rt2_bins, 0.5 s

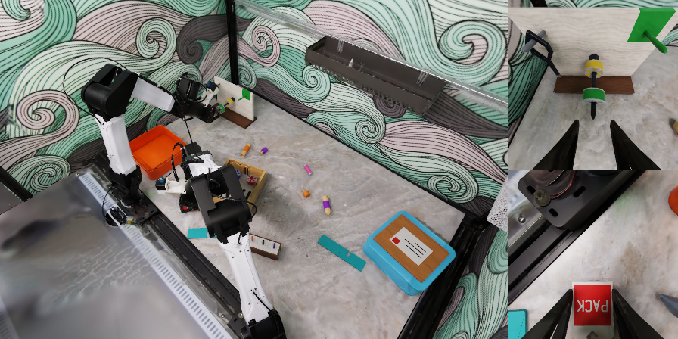R 116 172 14, -33 33 -88, 71 71 0, 55. L 448 392 86, 76 9 -64, 11 -99 -1, 45. Camera -96 -360 821, 46 44 -77, 69 -72 0

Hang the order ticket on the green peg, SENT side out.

0 128 128 129 128 127 128 127 128 128 128 128 128 128 132
